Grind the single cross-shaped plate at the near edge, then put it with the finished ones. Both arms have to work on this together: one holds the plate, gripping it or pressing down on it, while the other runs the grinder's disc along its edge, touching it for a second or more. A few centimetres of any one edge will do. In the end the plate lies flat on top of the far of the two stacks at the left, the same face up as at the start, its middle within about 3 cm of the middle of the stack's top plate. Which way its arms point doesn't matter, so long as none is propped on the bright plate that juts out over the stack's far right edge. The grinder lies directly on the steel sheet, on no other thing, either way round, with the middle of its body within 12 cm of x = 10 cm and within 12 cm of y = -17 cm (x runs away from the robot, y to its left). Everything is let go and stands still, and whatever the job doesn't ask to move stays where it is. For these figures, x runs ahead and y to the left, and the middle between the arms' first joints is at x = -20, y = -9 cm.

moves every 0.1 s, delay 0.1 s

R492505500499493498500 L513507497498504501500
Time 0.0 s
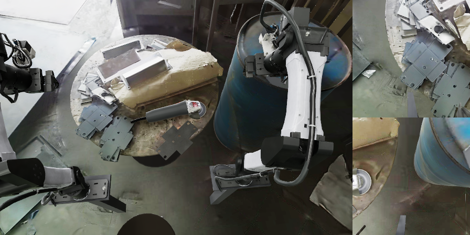C560 R569635370496590544600502506092 L392633357497588547600499509092

R483510501498487497500 L526515494496507502500
R484511501498486496500 L524513494497506502500
R481511502498484495500 L524510492498506503500
R479512502498481495500 L527511491499506504500
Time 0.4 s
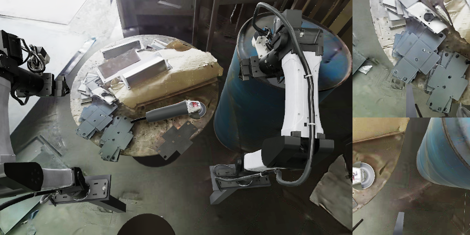C560 R565638370493591541598500518092 L401639355501591541600499501092

R483511503499484495500 L523510493499506503500
R482512503499483495500 L523510493499505503500
R479513502498481495500 L526513493498506504500
R482511502498484495500 L522510493499505503500
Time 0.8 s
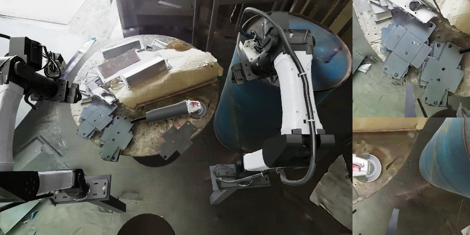C560 R558642370490592537594497535092 L411645352503593536599501490092

R482512503498483495500 L522511493499505503500
R480513503499481495500 L526512493499506503500
R483511502499483495500 L522510494499505503500
R481512502498482495500 L522511494498505503500
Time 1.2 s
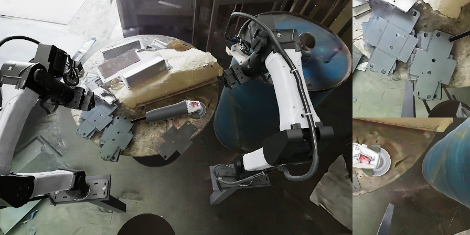C560 R552646371487594532586495551092 L420650350504595531598502480092

R479513502498481495500 L526514494498506503500
R482512502499484495500 L522513495498505502500
R482513502499483495495 L523515496497505503500
R480513502499481495495 L527517496497506503500
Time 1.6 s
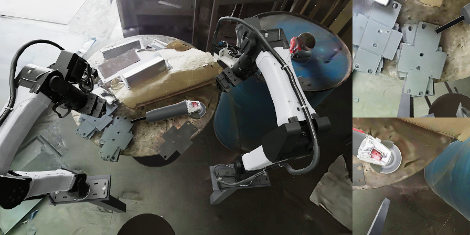C560 R546649371486595527576493564090 L428654347504596527596504472092

R483511502499483496500 L523515497497505503500
R481513501498482495500 L524516496497505503500
R479514501498481495500 L528517496497506503500
R481512502499483496500 L523515496497505503500
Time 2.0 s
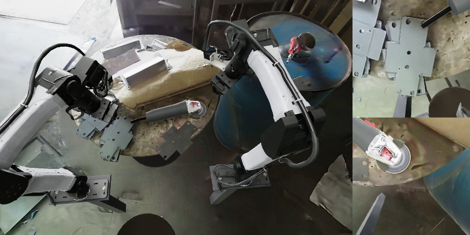C560 R540653372486597522563492577087 L438660345504597522593504463092

R481512502499483495500 L524517495497505503500
R479513502498481495500 L528518495497506503500
R482511502498483496500 L524516496497506502500
R481510503499482496500 L524517495496506503500
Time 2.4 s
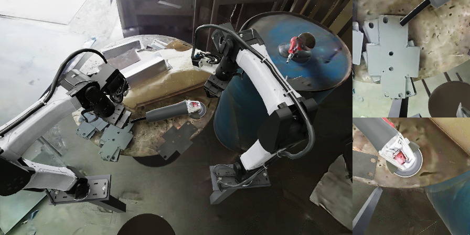C560 R534659372487598514549493587087 L447666343503598517589505455092

R478508504500480496500 L529518494496507502500
R480505504501483497500 L526515495497507501500
R480506505501482497500 L528516495497507501500
R478506506501481497500 L531516494496508501500
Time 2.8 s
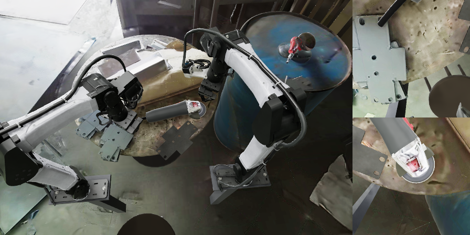C560 R529663371489599509534495594087 L455671341501599513585505448092

R480504506501483498500 L528514494496507501500
R478506506501482497500 L531513495496507500500
R476506506501480497500 L537511497497508498500
R479504505501483498500 L533508498498507498500
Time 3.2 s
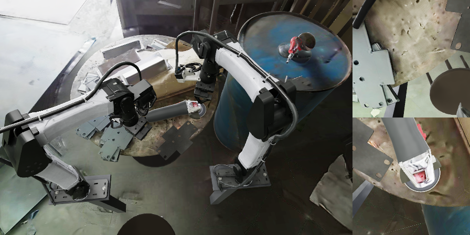C560 R523667372492600505516496599087 L463678338498600507580506441092

R479508504500481497500 L533511497496508498500
R477509505500480497500 L536513497496509498500
R480506504500483497500 L532510498497508498500
R480510503499481497495 L531514496497508498500
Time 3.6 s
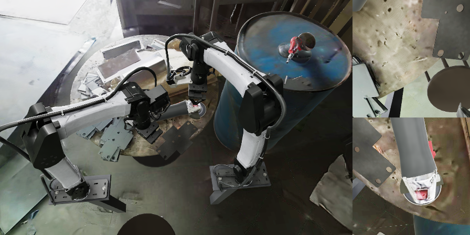C560 R516671373495600501499499600087 L472684336496600502576504435092

R477512504499479496495 L534516497498507497500
R474520504499480497500 L536522497499506497500
R475524503500484498500 L531524497499504498500
R482518503501490499500 L522517498
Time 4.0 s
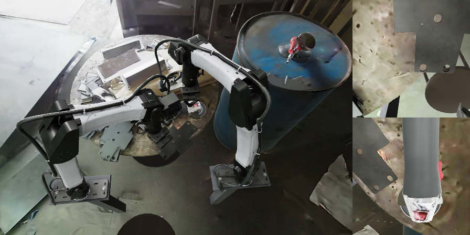C560 R510678374498600498481502598083 L480692335496600500571503430092

R488516502500494499500 L517511500
R491518500500496499500 L515508500
R492520500499497499500 L514509500
R494518498499497499500 L512508499
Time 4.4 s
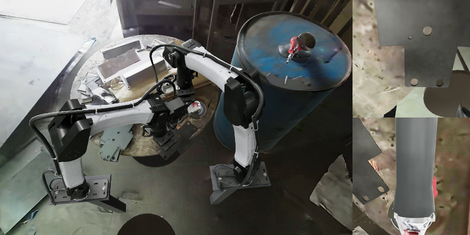C560 R506682375498600499478501598083 L483696335496600500571503430092

R495515498 L510507499
R495513498 L510506499
R495513497 L509506499
R495514497 L509507498
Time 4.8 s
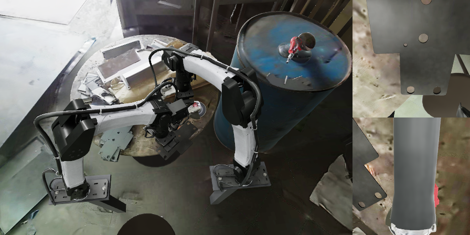C560 R506685376498600499477500597083 L485699335497600500571503430092

R495514497 L509507498
R495511498 L508505498
R496508498 L506503498
R497505498 L505502498
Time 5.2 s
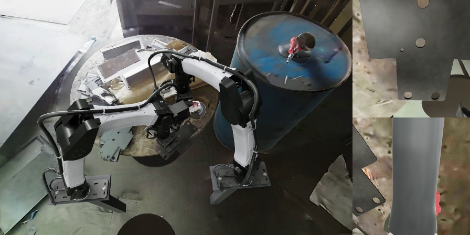C560 R505688375498600499477501597083 L486700335497600501572503430092

R497504498 L505501498
R497504498 L505501498
R497504498 L505502498
R497504498 L505502498
R497504498 L505501498
R497504498 L505501498
R498504498 L505502498
R499503499 L505501498
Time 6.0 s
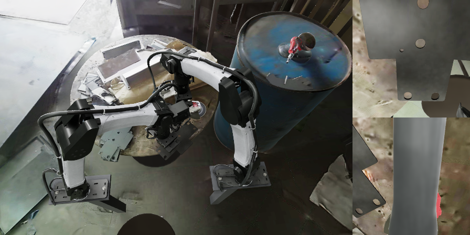C560 R504688375498600499476501597083 L486700335497600501572503430092

R499502499 L505501498
R499502500 L505501498
R499502500 L505502498
R500502500 L505501498
L505501499
L504501499
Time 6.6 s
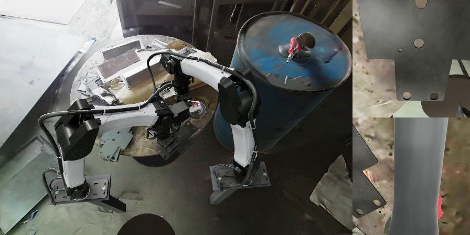C560 R504689375499600498476501597083 L486700334497600500571502430092

L504501499
L504501499
L504501499
L504501499
L503500500
L502500500
L502499501
L502499501
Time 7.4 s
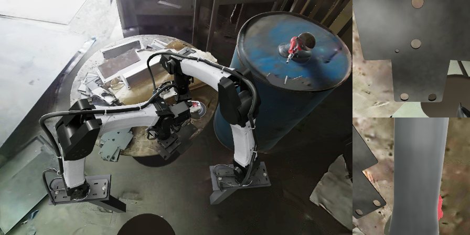C560 R504689375499600498476501597083 L487700334497600500571502430092

L502499501
R495511500 L503502501
R491521501500501499500 L505505501500501499500
R490528499 L505508501
R491529497 L504509500500501499500
R491526497 L503509499
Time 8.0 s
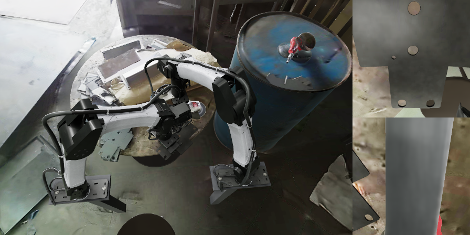C560 R501697375499600499474501597083 L489702335499600500571501430092

R492523497 L502510498500501499500
R493520497 L500512497
R495518497499503500500 L498513496500501501500
R496514498 L499513496
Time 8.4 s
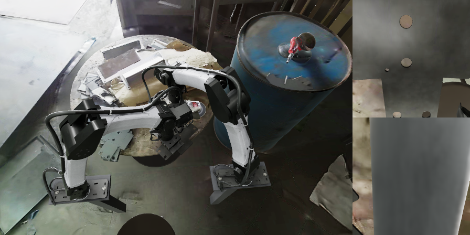C560 R498705375499600499474501597083 L491705335502600502571500429092

R497511498 L499513496500501501500
R497506498499502500460 L497510498
R498503498499502500460 L495507498
R499501499500502500460 L495504499
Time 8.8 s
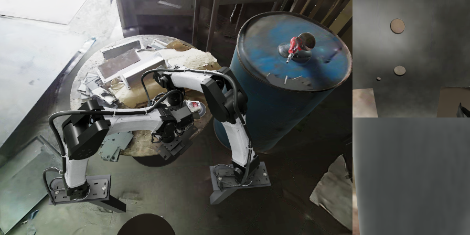C560 R497708374500600498475502597051 L491707334502600502570500429092

R499500499500502500460 L495504499
R499500499500502500460 L495504499
R499500499500502500460 L495504499
R496486503503502503490 L495503499
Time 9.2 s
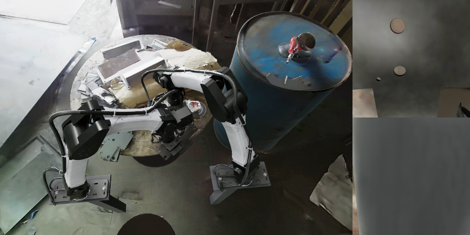C560 R497708374500600498475501597051 L491707334502600502570500429092

R493473506506502506490 L495503499
R493474506506502506490 L495503499
R491464508508502508490 L495503499
R489455510510502510490 L495503499
R487448512512502512490 L496503499
R487448512512502512490 L498502500
R486443513512502513490
R485439514513502514490
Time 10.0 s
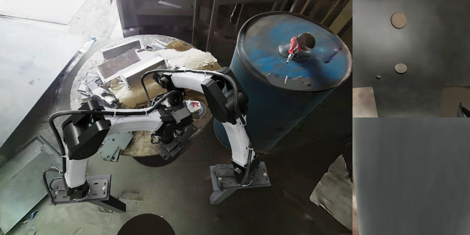C560 R497708374499600500475500597051 L491708334501600501570500429092

R484436515514502514490
R483433516514502515490
R483431517515502516490
R483431516515502516490
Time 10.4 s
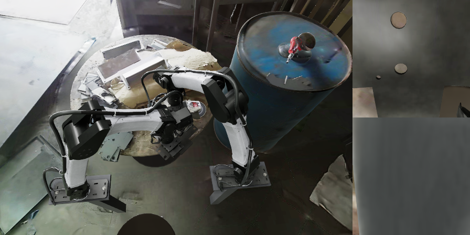C560 R497707375499600500475500597051 L491708334501600501570500429092

R483432516514502515490
R483432516514502515490
R482431516514501516490
R482432516514501516490
